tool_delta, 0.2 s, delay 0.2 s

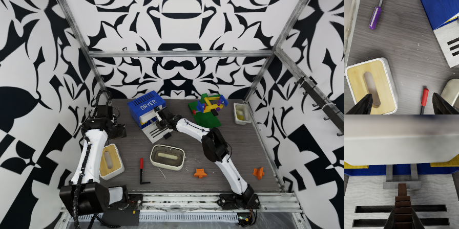R -81 827 580, -42 75 51, 78 1 62, 20. L -296 684 399, -9 93 37, 97 0 25, 78. Camera 894, 0 78 62, 100 0 0

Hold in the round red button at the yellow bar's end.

R461497443500497501480 L500500500500500500501
